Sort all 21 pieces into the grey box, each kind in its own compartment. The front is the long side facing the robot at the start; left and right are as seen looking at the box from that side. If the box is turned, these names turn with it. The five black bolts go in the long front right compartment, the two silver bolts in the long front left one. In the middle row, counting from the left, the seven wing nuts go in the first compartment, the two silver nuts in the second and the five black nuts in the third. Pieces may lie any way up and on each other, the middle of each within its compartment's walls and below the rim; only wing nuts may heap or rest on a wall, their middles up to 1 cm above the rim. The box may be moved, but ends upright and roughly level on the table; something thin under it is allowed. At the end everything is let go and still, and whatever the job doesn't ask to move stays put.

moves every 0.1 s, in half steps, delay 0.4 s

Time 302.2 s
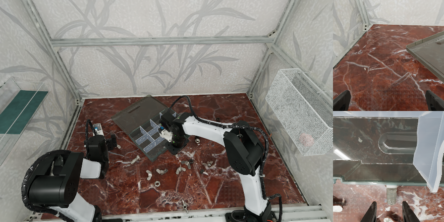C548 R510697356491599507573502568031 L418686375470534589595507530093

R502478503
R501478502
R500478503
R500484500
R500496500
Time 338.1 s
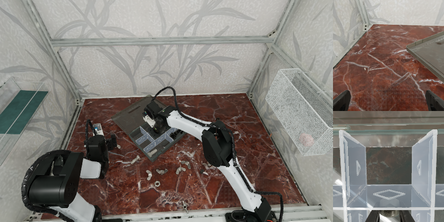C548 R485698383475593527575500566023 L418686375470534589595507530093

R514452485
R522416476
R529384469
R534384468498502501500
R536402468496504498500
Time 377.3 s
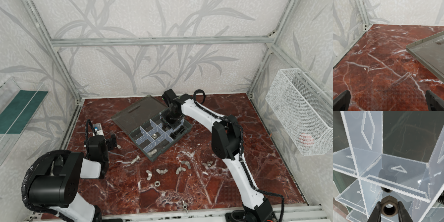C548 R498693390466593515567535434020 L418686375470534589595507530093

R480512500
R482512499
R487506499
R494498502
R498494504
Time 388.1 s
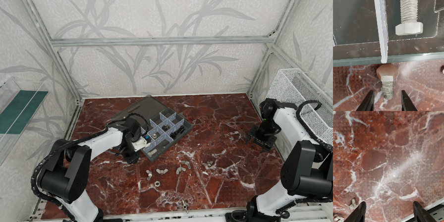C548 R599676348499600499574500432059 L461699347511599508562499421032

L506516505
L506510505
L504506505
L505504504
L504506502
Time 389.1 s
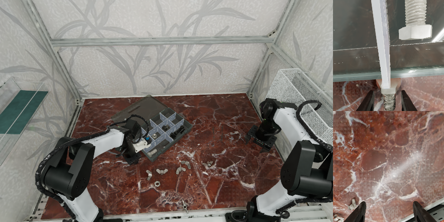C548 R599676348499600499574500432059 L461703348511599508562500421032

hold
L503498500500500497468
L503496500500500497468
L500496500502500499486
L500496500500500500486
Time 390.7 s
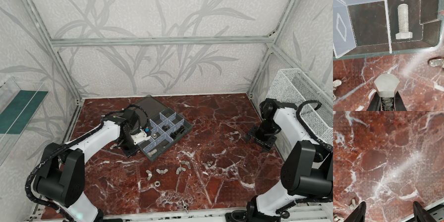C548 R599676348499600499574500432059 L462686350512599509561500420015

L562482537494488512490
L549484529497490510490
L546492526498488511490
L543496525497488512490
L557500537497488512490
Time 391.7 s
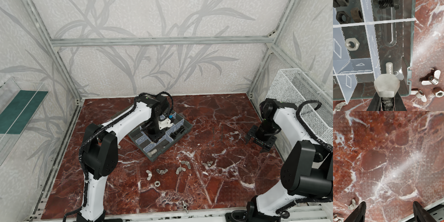C548 R599676348499600499574500432059 L489682363506600502563497422015

L493536498499492508490
L491532502502494506490
L495530506504494505490
L494536505504496505490
L494532505504496505490
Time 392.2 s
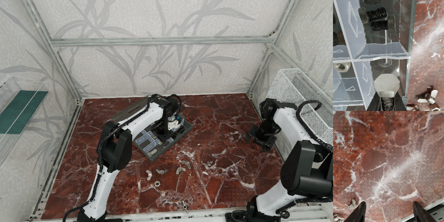C548 R599676348499600499574500432059 L496690366503600498565496424015

L494528505504496505490
L494524505504496505490
L494522505504496505490
L492522503502496506490
L491524502502496506490
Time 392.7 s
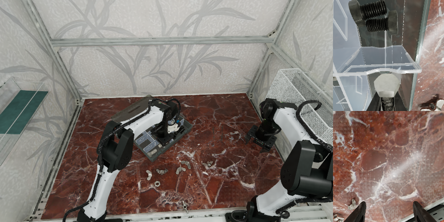C548 R599676348499600499574500432059 L496696365503600498566496425015

L491518502502496506490
L490512500502496506490
L491506502502496506490
L491504502502496506490
L488504501502496506490
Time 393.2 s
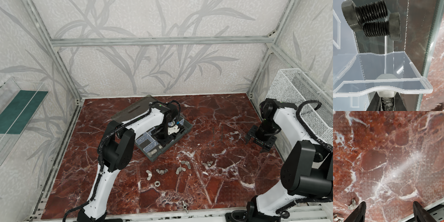C548 R599676348499600499574500432059 L496699366503600498566497425015

L490504500502496506490
L490504500502496506490
L493500500
hold
hold
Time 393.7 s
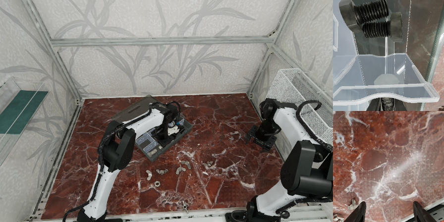C548 R599676348499600499574500432059 L496700366503600499566497425015

hold
hold
hold
L500498497500502500514
L502496499500502500508
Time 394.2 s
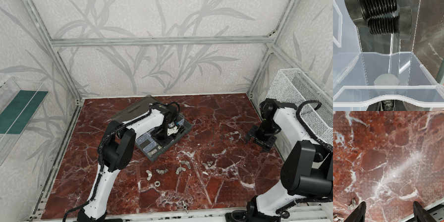C548 R599676348499600499574500432059 L495701366500600500568499426015

L502496499500502500506
L500494500
L500470500
L500448500
L501418502
L504398505
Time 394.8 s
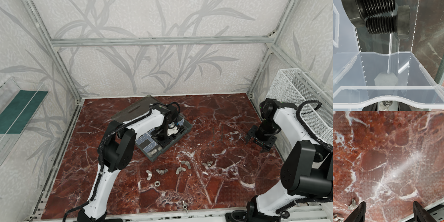C548 R599676348499600499574500432059 L495701366500600499568499426022

L499408481502502499500
L494426458500506500500
L488450427498508501506
L489460411500508500506
L490466413503508498500
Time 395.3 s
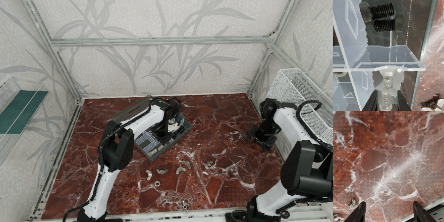C548 R599676348499600499574500432059 L495692367500600500568500426022

L496474421505506494509
L500482428507504492509
L498488427507504492505
L504488448507502492500
L505492446507502492500
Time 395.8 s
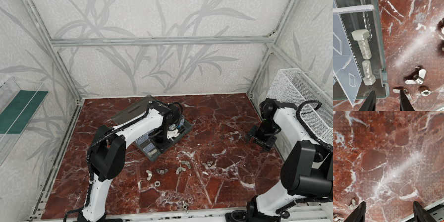C548 R599676348499600499574500432059 L493686350497600496563499422029

L505498442507502492500
L500504428505502494500
L501500444505502494500
L505502459507500492500
L505508469507500492500
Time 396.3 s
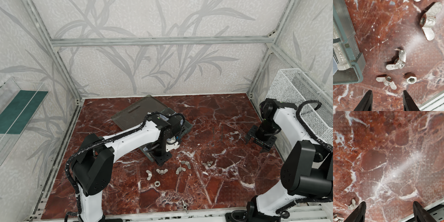C548 R599676348499600499574500432059 L491686335497600497559499419036

L504514468505500494500
L504510472505500494500
L508500487505498494500
L509502498505498494500
L508506504505498494500
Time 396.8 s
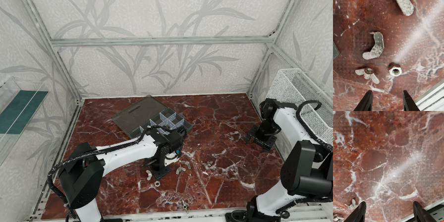C548 R599676348499600499574500432059 L490689323497600497556499417036

L505512504504498495500
L504512502504500495500
L507512502504500495500
L507512502504500495500
L507510502
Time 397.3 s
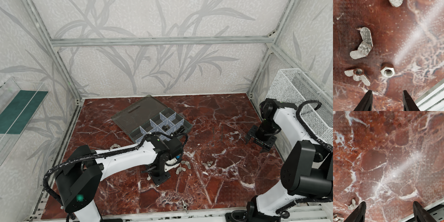C548 R599676348499600499574500432059 L490692319498600498555499417036

L505506504
L505500504
L505498504
L504498502
L504498502
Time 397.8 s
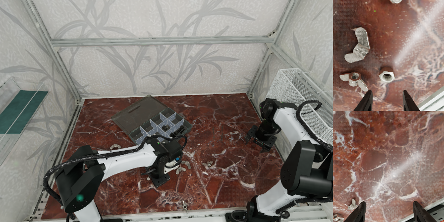C548 R599676348499600499574500432059 L490695319498600498555499417036

L504498502
hold
hold
hold
hold
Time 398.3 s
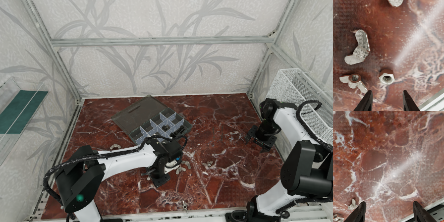C548 R599676348499600499574500432059 L491695319499600499555499417036

L496504501500490500500
L492510503500480500500
L492522503500482500500
L496526505502488499500
L501526504502494499500
L502520506
L502518506
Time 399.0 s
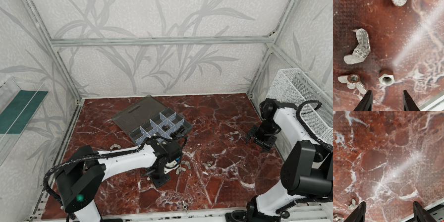C548 R599676348499600499574500432059 L490696319499600499559499419036

L502522506
L498526504
L497530502
L495530504
L497526502
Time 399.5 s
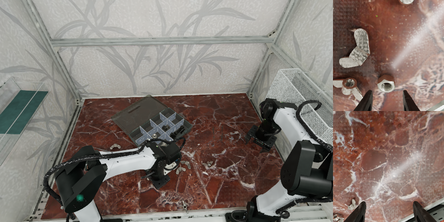C548 R599676348499600499574500432059 L490699319501600500561499421036

L497520502
L497516502
L494514502
L494514502
L494514502
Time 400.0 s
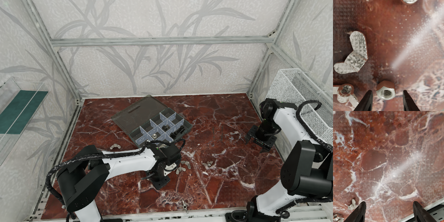C548 R599676348499600499574500432059 L491701319502600500561499421036

L496512501
L497506500
hold
hold
hold
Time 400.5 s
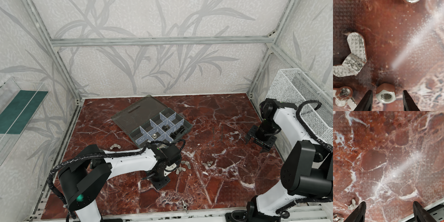C548 R599676348499600499574500432059 L490703319500600500561500421036

L498498501500500500464
L498498501500500500464
L498496501500500500477
L500496500500500500477
L498472501500500500477
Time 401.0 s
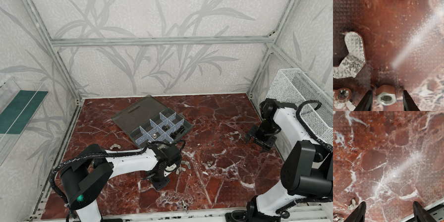C548 R599676348499600499574500432059 L490703319500600500561500421030

L498446501
L499426506
L504408512
L500412537505498496490
L494424556506498501490
L488440575
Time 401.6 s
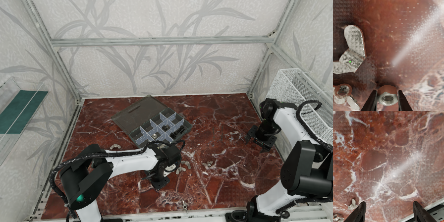C548 R599676348499600499574500432059 L489702319498600498561500421024

L488454581504502505490
L486466579502504509490
L489476555500506507490
L493474558502506506490
L490472564501506504490
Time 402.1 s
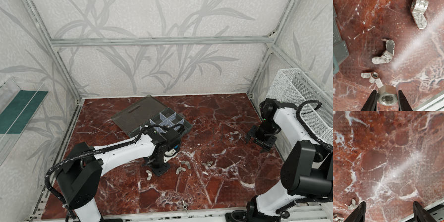C548 R599676348499600499574500432059 L490688329500600502565501424024

L493470582502504503490
L493476568
L492478563504504505490
L493478565502506506490
L495476581504504505490
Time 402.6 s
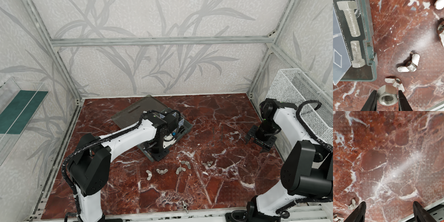C548 R599676348499600499574500432059 L489684344497600503566504425024

L490482567
L486486565
L489486565501504504490
L493484582504504505490
L491488559502504503490
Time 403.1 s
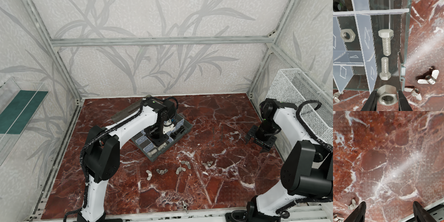C548 R599676348499600499574500432059 L488682360496600506567507426024

L488498551502504506490
L487506549500504507490
L495526544502504506490
L495546526
L492540506
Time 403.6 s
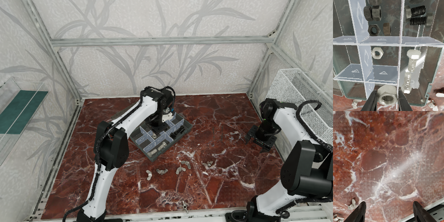C548 R599676348499600499574500432059 L487681374494600508568510427024

L501536504
L505530511506502498490
L504530509506502498490
L505522511508502497490
L507512512508502497490
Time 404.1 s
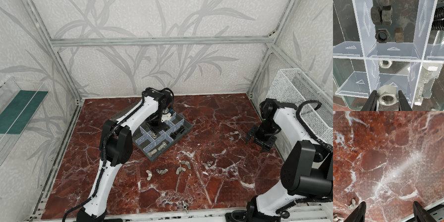C548 R599676348499600499574500432059 L485688379490599506567511427024

L507504512508502497490
L507500512508502497490
L504504509505502496490
L502508506
L504504505
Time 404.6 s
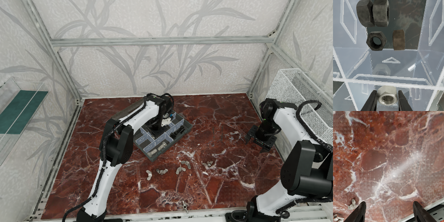C548 R599676348499600499574500432059 L485696379490599506567511427024

L504500505
L503492508
L504492505
L504490505
L502492503
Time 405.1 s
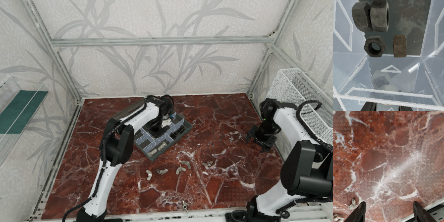C548 R599676348499600499574500432059 L485699380490599507567511427024

L502492503
L502492503
L501492502
L501492502
L501492502
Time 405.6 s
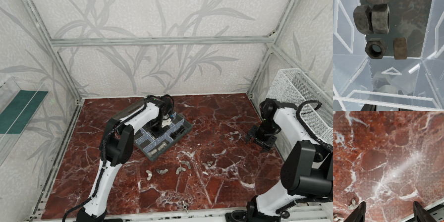C548 R599676348499600499574500432059 L485699380491599507567512427024

L501492502
L500492500
L500492500
L501492502
L501492502
L501492502
L501494502
L502494499
L502496499
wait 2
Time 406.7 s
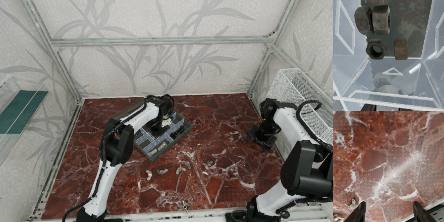C548 R599676348499600499574500432059 L485699380491599508567512426024

L500504500
L499504498
hold
hold
L500502500500500500514
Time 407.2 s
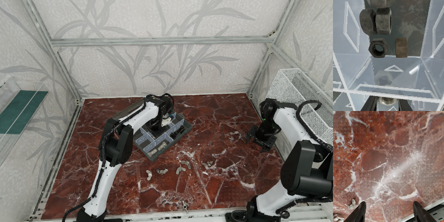C548 R599676348499600499574500432059 L485698381492599509567512426024

L500502500500500500508
L500500500500500500506
hold
L500476497
L500454497
L502420499
L504392502
L507406485503492500500
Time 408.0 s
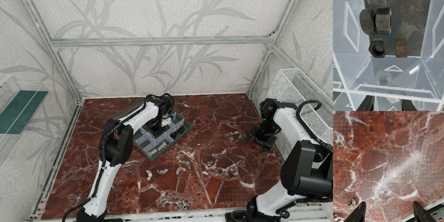C548 R599676348499600499574500432059 L485698380492599508567512426031

L506442461498484501500
L511482427495474504500
L523494413500468500500
L532492419506470498500
L539490432514470495500
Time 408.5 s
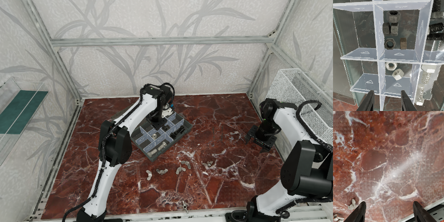C548 R599676348499600499574500432059 L486682382494599513568514428031

L539494439515468494500
L536504434514464495500
L531504450512470496500
L532504452512470496500
L531506448514470495500
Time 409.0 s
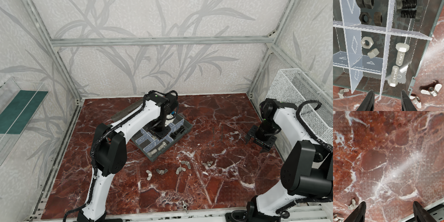C548 R599676348499600499574500432059 L490680365492599510577512438031

L532508432513468498500
L529506444510474497500
L533504446512472496500
L529508444512470496500
L527512433513468498500
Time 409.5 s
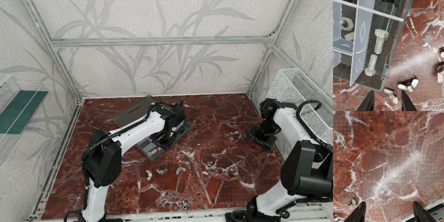C548 R599676348499600499574500432059 L495681351493599512586512450031

L524508445510474497500
L527508445512472496500
L526510444512470496500
L527514433512468496500
L523512443510472497500
